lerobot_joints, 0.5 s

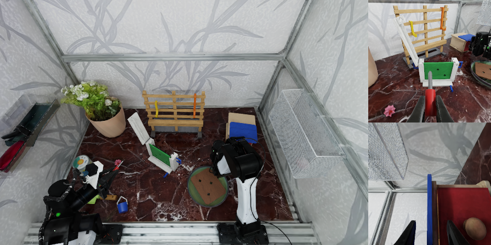R joints 16 121 39 78 71 93, 406 -360 109, 55 -83 -1, -2 0 -100, 37. L joints 10 8 23 -31 43 11, 185 217 231, 80 -56 -21, -58 -82 0, 12. Camera -111 -71 898, 63 1 -78, 0 -100 -1
{"right_j1.pos": 15.7, "right_j2.pos": 121.5, "right_j3.pos": 38.8, "right_j4.pos": 77.8, "right_j5.pos": 71.1, "right_j6.pos": 93.2, "right_grip.pos": 41, "left_j1.pos": 9.5, "left_j2.pos": 8.4, "left_j3.pos": 22.9, "left_j4.pos": -31.3, "left_j5.pos": 42.9, "left_j6.pos": 11.0, "left_grip.pos": 13}

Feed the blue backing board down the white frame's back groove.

{"right_j1.pos": 14.8, "right_j2.pos": 122.2, "right_j3.pos": 39.0, "right_j4.pos": 80.0, "right_j5.pos": 69.9, "right_j6.pos": 91.6, "right_grip.pos": 41, "left_j1.pos": 9.5, "left_j2.pos": 8.4, "left_j3.pos": 22.9, "left_j4.pos": -31.3, "left_j5.pos": 42.9, "left_j6.pos": 11.0, "left_grip.pos": 0}
